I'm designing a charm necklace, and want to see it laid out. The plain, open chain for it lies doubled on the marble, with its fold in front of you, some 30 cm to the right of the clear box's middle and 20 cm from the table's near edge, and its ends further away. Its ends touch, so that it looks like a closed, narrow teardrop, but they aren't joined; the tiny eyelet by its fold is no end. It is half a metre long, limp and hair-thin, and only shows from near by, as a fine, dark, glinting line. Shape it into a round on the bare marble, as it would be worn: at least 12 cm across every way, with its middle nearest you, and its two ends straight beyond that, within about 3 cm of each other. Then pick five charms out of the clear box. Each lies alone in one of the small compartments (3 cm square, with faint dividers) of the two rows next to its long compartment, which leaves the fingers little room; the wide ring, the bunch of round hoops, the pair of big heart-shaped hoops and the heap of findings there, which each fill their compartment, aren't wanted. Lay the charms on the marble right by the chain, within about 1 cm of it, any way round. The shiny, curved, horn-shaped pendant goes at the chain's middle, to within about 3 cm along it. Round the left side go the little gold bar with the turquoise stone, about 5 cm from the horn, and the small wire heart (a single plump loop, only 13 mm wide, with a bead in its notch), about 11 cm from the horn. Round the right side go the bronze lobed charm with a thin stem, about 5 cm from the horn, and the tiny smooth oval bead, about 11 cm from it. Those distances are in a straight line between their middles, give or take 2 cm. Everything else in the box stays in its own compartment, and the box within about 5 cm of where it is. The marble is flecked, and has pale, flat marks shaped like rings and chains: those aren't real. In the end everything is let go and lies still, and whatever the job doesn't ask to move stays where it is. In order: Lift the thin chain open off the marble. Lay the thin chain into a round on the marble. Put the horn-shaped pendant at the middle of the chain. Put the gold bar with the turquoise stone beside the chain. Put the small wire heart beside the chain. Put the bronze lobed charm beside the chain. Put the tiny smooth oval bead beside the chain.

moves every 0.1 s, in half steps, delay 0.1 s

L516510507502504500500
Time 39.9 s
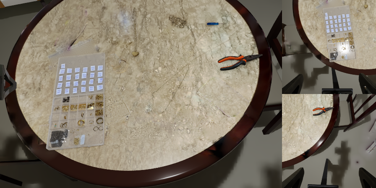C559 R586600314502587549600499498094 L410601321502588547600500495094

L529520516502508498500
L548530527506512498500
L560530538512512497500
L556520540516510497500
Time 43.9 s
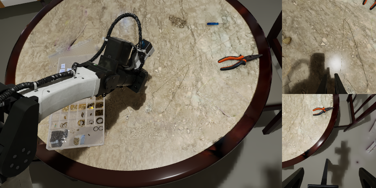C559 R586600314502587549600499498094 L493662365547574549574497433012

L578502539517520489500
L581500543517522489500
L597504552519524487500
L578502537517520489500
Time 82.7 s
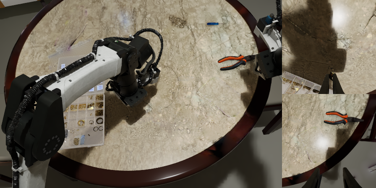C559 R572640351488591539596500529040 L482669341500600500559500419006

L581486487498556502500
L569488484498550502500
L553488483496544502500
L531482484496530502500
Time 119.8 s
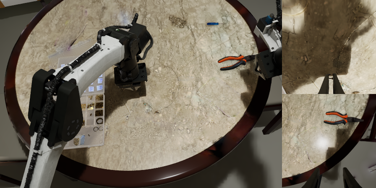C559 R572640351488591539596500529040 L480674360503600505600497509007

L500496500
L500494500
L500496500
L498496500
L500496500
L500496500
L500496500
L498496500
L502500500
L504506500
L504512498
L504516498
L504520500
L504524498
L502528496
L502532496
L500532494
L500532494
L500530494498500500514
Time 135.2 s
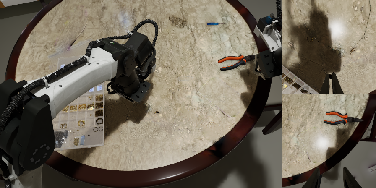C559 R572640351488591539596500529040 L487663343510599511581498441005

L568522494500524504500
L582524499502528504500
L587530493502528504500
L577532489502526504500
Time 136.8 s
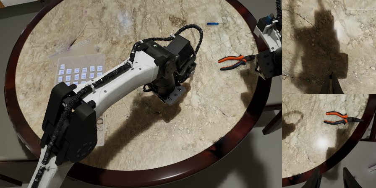C559 R572640351488591539596500529040 L509668344513598511566500425005

L507540488498502506500
L507540488498502506500
L507540488498502506500
L507540488498502506500
L507540488498502506500
L505536490
L504522496
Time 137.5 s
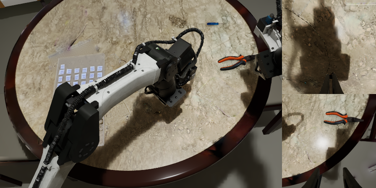C559 R572640351488591539596500529040 L509672342512599509565499424005

L504504504
L503494508
L500494506
L500494504
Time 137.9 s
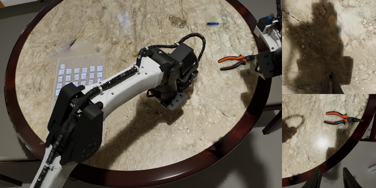C559 R572640351488591539596500529040 L510674342511599509564499423005

L498496504
L498496502
L498496502
L498496502
L500496502
L500496500
L500496500
L500496502
L500496500
L500496500
L500496500
L502502502
L504506504
L504510504
L504516504
L504520504
L504524502
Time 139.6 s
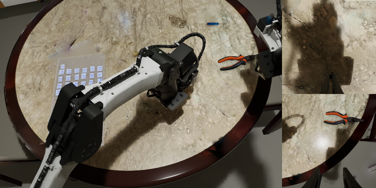C559 R572640351488591539596500529040 L510674342512599510565500424005

L502528500
L500532498
L498532498
L498532498
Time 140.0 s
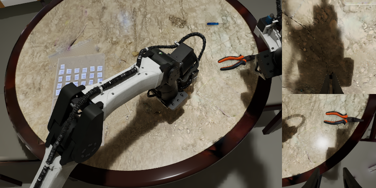C559 R572640351488591539596500529040 L511674343512599511565500424005

L496530498498500502514
L496530496498500502511
L496524496496500504506
L498514498
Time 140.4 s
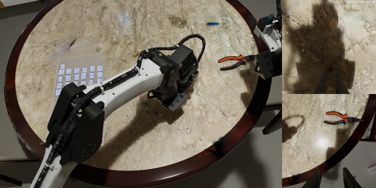C559 R572640351488591539596500529040 L510676343512599511565500424017

L492478497498496502500
L484444497496492502500
L460420495494480502500
L438402492494470504500
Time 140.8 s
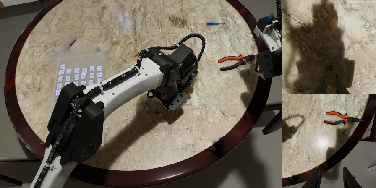C559 R572640351488591539596500529040 L510674343512599510566500425016

L411412488492462503495
L396418491492458503495
L403440488492464503494
L405462486492464505495
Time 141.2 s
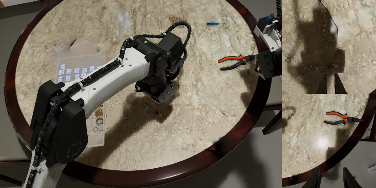C559 R572640351488591539596500529040 L500664343510599510578498437011

L403478480490464505495
L411480480492468503495
L411476486494466502500
L412476492498464500500
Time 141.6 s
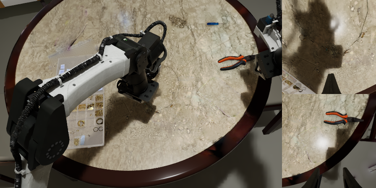C559 R572640351488591539596500529040 L484663341504600504589498454000

L422478493498468500500
L420482495500466500500
L418486497500466500500
L422486495500468500500
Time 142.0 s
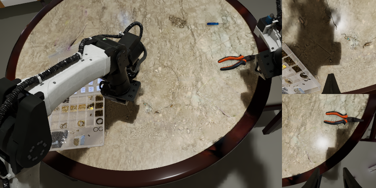C559 R572640351488591539596500529040 L471663339502600501595499470000

L418486499500466498500
L416488497500466498500
L424490495500468500500
L424494495500468500500
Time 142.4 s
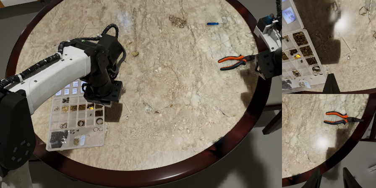C559 R572640351488591539596500529040 L458664339500600499599500488000

L430498496500470500500
L432500494500472500500
L452494497502480498500
L462494498504488498500
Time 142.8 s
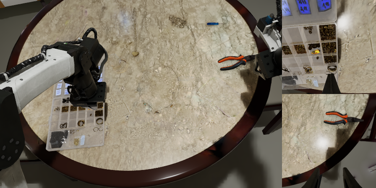C559 R572640351488591539596500529040 L447667338499600496600501503000

L470496498506494498500
L470498496504496498500
L472496498
L482492501
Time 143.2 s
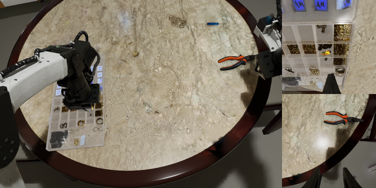C559 R572640351488591539596500529040 L444669337500600496600501507000

L490490499
L494494498504504498500
L496498498
L494500498
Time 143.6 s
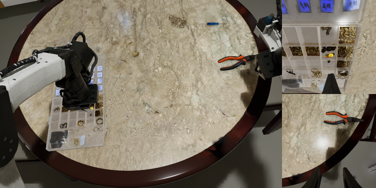C559 R572640351488591539596500529040 L442670338500600496600500508000

L496504498
L496508498
L494504496
L496500498
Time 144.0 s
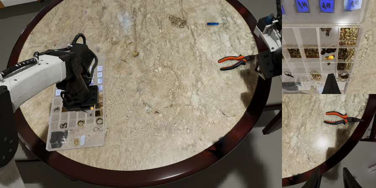C559 R572640351488591539596500529040 L442672338500600498600500508000

L494498496
L494496496
L494496494
L494496494
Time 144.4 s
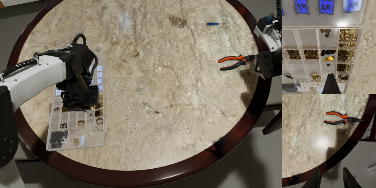C559 R572640351488591539596500529040 L443672338500600498600500508000

L494496496
L496494498
L498492500
L500492500
